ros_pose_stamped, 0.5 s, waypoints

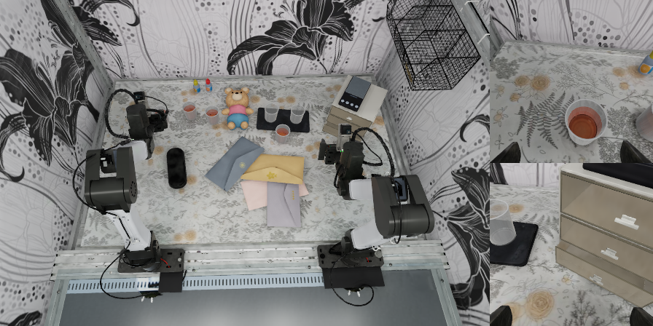R 377 -312 89, 91 -6 -41, -5 -100 6, 92. L 499 349 114, 88 10 -47, 12 -99 2, 78. Camera -166 21 995, 46 -1 -89, -3 -100 0
right_pose: {position: {x: 0.3771, y: -0.3121, z: 0.0885}, orientation: {x: 0.838, y: -0.003, z: 0.544, w: 0.037}}
right_gripper: {position: 0.0924}
left_pose: {position: {x: 0.4987, y: 0.3493, z: 0.1144}, orientation: {x: -0.855, y: -0.058, z: -0.515, w: 0.024}}
left_gripper: {position: 0.0778}

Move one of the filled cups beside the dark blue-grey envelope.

left_pose: {position: {x: 0.5105, y: 0.3384, z: 0.0890}, orientation: {x: -0.892, y: -0.028, z: -0.451, w: 0.012}}
left_gripper: {position: 0.0768}
